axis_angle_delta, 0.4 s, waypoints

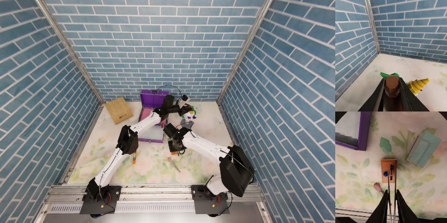R 232 -123 81, 16 2 -99, 21 -98 2, 19. L 490 -227 196, 31 -93 -21, -95 -32 0, 28. Camera -54 -58 801, 64 -1 -77, -1 -100 1

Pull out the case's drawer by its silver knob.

right position: 0.1 0.0 0.7; rotation: -0.34 -0.94 -0.08 0.1; gripper: 1.8
left rotation: -0.75 -0.35 -0.56 0.1; gripper: 2.1
